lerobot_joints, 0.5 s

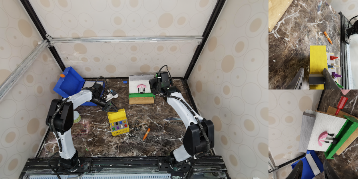R joints 15 88 77 -25 -2 85, 443 -180 265, 77 25 -59, -54 -24 -81, 38. L joints -15 113 80 -52 56 42, 326 70 129, -17 -81 -56, -81 -20 55, 35. Camera -127 -55 897, 64 -1 -77, -1 -100 0
{"right_j1.pos": 15.4, "right_j2.pos": 88.4, "right_j3.pos": 77.0, "right_j4.pos": -24.7, "right_j5.pos": -1.9, "right_j6.pos": 84.6, "right_grip.pos": 41, "left_j1.pos": -15.5, "left_j2.pos": 113.3, "left_j3.pos": 80.4, "left_j4.pos": -52.0, "left_j5.pos": 55.8, "left_j6.pos": 42.4, "left_grip.pos": 37}

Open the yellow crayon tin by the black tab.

{"right_j1.pos": 15.4, "right_j2.pos": 88.4, "right_j3.pos": 77.0, "right_j4.pos": -24.7, "right_j5.pos": -1.9, "right_j6.pos": 84.6, "right_grip.pos": 40, "left_j1.pos": -12.8, "left_j2.pos": 113.3, "left_j3.pos": 83.9, "left_j4.pos": -59.9, "left_j5.pos": 55.2, "left_j6.pos": 47.5, "left_grip.pos": 49}
